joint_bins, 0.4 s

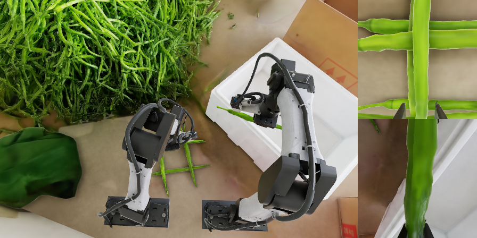R joints -11 101 88 -77 1 -84, 315 -235 328, 0 -1 -100, 96 -29 0, 14. L joints -18 128 55 -19 0 60, 291 78 59, -2 2 -100, -98 -21 2, 29. Camera 46 23 1030, 35 2 -94, 3 -100 -1

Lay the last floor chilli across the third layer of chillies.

183 99 82 144 129 155 25 169 75 94 111 128 113 82
